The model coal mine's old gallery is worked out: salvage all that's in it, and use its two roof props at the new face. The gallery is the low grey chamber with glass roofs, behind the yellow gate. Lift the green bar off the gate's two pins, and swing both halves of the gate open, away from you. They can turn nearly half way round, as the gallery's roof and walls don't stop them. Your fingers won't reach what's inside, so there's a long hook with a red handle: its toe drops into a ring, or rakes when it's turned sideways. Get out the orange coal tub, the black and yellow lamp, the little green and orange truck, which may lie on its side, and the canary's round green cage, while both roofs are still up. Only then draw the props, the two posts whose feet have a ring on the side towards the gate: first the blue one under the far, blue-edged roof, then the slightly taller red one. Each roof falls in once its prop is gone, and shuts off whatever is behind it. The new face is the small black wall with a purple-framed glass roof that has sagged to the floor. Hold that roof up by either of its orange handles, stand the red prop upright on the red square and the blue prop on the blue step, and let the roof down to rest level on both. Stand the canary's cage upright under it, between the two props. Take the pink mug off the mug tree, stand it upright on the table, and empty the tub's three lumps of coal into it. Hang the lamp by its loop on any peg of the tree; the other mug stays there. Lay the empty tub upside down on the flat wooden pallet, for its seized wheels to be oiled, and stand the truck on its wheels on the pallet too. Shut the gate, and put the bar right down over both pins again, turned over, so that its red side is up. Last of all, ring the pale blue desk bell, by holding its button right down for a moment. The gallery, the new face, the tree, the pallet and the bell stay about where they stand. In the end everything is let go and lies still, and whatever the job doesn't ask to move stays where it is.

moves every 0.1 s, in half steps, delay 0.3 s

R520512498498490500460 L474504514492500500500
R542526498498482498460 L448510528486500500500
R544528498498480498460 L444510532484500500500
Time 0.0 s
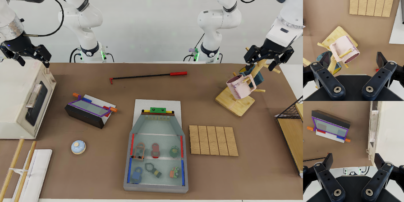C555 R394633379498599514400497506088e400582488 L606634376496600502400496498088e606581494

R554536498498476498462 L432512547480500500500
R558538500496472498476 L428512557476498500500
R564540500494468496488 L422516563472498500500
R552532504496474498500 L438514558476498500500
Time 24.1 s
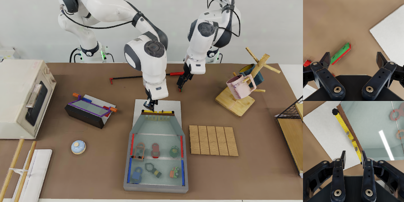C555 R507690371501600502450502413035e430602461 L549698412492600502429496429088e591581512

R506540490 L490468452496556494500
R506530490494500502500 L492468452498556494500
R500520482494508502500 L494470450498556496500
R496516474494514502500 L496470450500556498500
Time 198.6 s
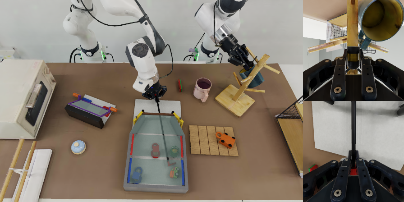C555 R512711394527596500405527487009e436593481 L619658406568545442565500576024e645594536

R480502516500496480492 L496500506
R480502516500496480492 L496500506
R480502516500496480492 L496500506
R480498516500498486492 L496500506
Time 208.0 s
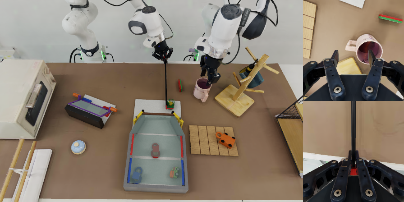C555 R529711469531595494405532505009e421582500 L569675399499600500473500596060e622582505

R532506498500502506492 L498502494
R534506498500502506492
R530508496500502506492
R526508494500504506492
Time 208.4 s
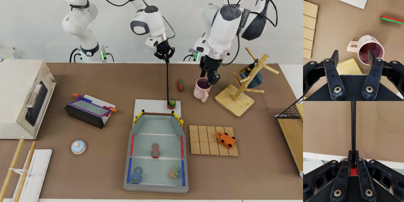C555 R531711470531595494405531505009e422583500 L569675398500600500473500596060e621581504

R520508494500504506492
R516508492500502506492
R514508494500502506492
R514508492500502506492
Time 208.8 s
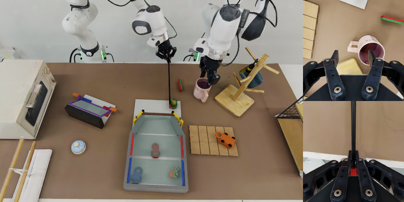C555 R533711470531595494405531505009e424583499 L569675398500600500473500596060e621581504

R514508492500502506492
R514508492500502506492
R514508492500502506492
R514508492500502506492
R514506492
R510506494
R504504494
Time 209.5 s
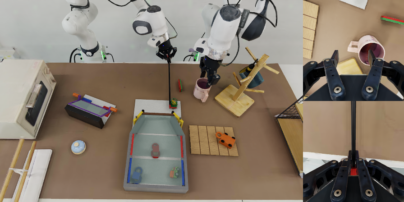C555 R534711470530595494405530505009e425584499 L569675398500600500473500596060e621581504

R500502496
R498500496
R496498496
R496498496
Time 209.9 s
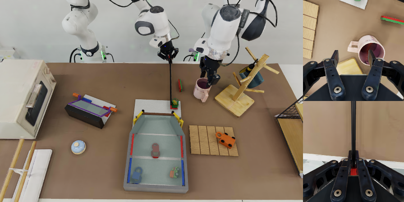C555 R536712470529596494404529506009e426584498 L569675398500600500473500596060e621581504

R496498496
R496498496
R496498496
R496498498
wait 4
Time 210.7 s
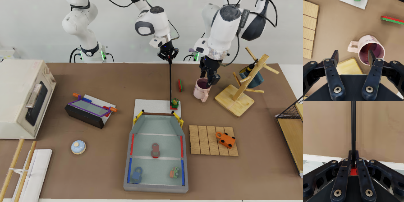C555 R535712469528596494404529506009e426584498 L569675398500600500473500596060e621581504

hold
R510498502
R522498504
R518496496
R510498488
R492500480500500502492
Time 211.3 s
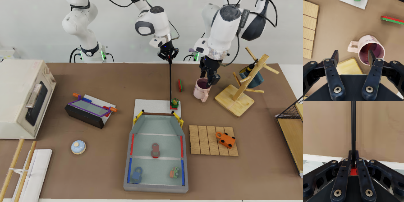C555 R536712469528596493404529506009e426584498 L569675398500600500473500596060e621581504

R478502476500500504492
R460500482500498508492
R446498488500496512492
R436492494500496514492
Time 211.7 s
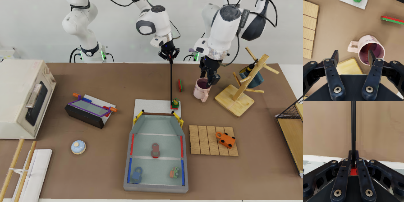C555 R536711467527596493404527508009e426584498 L569675398500600500473500596060e621581504

R430488497500496514492
R442488500498496510492
R446492496498498510492
R448498492498500512492
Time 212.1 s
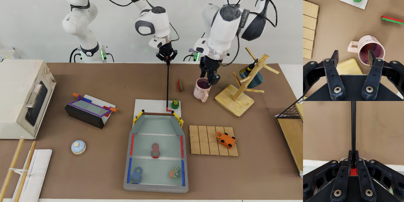C555 R530712466520598494403521508009e425584498 L569675398500600500473500596060e621581504

R458500492498500510492
R468502486498504510492
R476502484498508510492
R482502482498508510492
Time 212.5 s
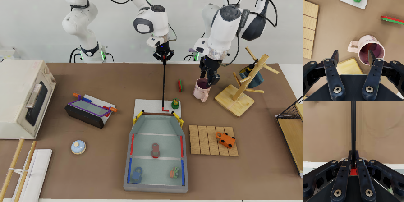C555 R525711465514599493401515508009e422583499 L569675398500600500473500596060e621581504

R488502480498508510492
R494504478498508508492
R496508478500508508492
R498512478500508508492
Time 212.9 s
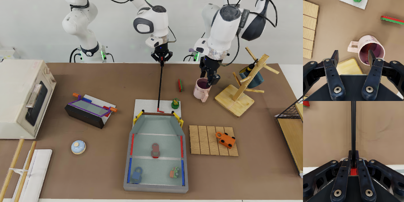C555 R521712463508599491401509512009e422583499 L569675398500600500473500596060e621581504

R502514482500504506492
R504512488
R504512494
R504510496
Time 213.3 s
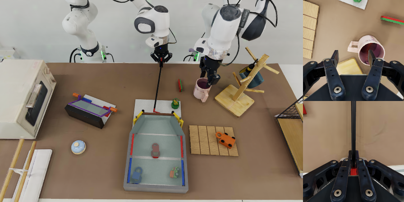C555 R520712461505599490401506515009e423583498 L569675398500600500473500596060e621581504

R502508496
R502506496
R504506496
R504506496
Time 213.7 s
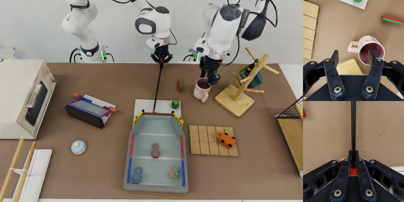C555 R521712460504599490401506516009e424584498 L569675398500600500473500596060e621581504

R502506496
R502506496
R502508496
R502508496
R502508496
R502508496
R502508496
R502506498
R504504498
R504502502
R504500502
R502500504
R502500504
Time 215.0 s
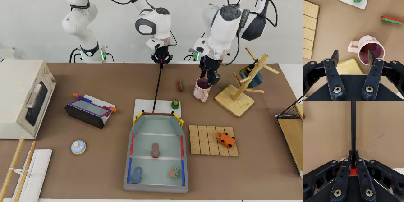C555 R521713459504599490401505516009e424584497 L569675398500600500473500596060e621581504

R502500504
R502500504
R502500504
R502500504
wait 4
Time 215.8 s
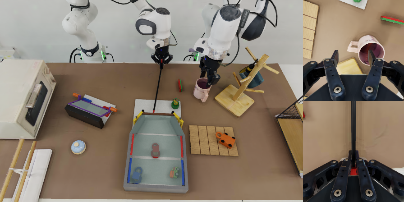C555 R521713460504599490401505516009e425584497 L569675398500600500473500596060e621581504

hold
R500498486
R500498472
R498498452502500500492
R500498438
R503500426504500502492
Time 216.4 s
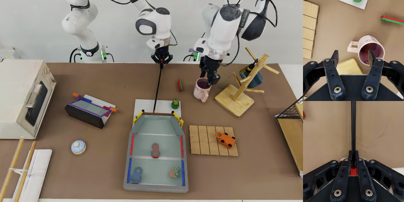C555 R521713459504599490401505516009e425584497 L569675398500600500473500596060e621581504

R507500420504498504492
R513500418506496506492
R519500416506496508492
R523502416508496508492
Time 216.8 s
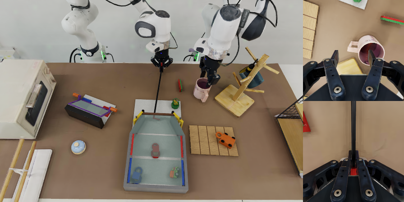C555 R520712447503599490401505514009e427585494 L569675398500600500473500596060e621581504

R525502416508496510492
R527502416508496510492
R527502416506496508492
R525502418506496508492
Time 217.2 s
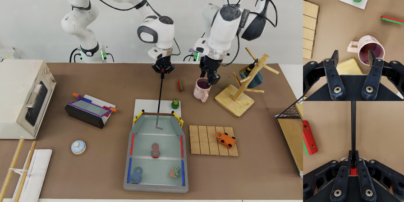C555 R522712435499600490401501512009e431588489 L569675398500600500473500596060e621581504

R521502420506496508492
R515502426506496506492
R513500430506498506492
R506500434506498504492
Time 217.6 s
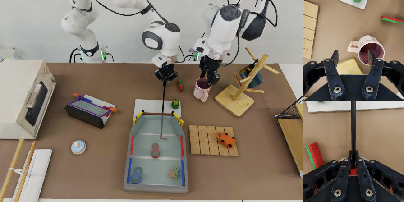C555 R524712422495599490401496509009e436592484 L569675398500600500473500596060e621581504

R504500440506500504492
R502498444508500504492
R500498448508502504492
R502496454508500502492
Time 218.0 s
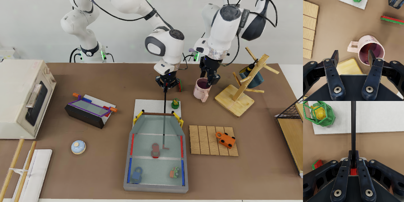C555 R524712409492599490401492508009e440597478 L569675398500600500473500596060e621581504

R504496460506500500492
R506496478506500498492
R506496484506500498492
R506496488508500498492
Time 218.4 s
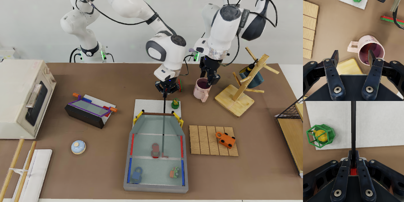C555 R523712401490599491401490508009e442599475 L569675398500600500473500596060e621581504

R504494486508500498492
R506496490506502498492
R506496490506502500492
R506498492506500500492
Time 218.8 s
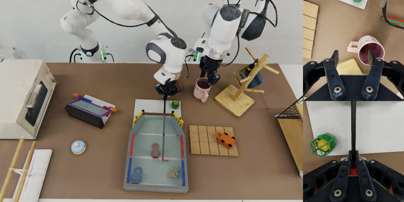C555 R522711398490599492401491508009e443601474 L569675398500600500473500596060e621581504

R506496492506500498492
R506496488506500498492
R504498494506500498492
R504498498506500498492
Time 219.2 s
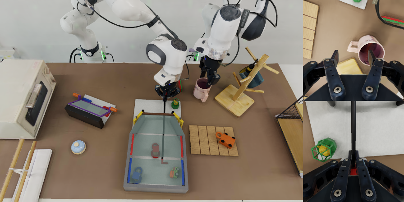C555 R522711395490599492401490508009e443602472 L569675398500600500473500596060e621581504

R506498504506500498492
R506498508506500498492
R506498508506500498492
R506498508506500498492
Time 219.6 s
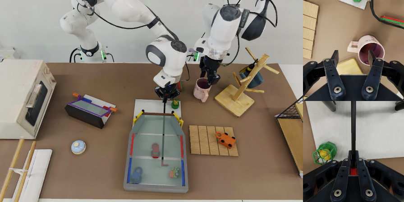C555 R522711394490599493401490508009e443603472 L569675398500600500473500596060e621581504

R506498508
R506498508
R506498508
R506500506
R504500504
R504500504
R504500504
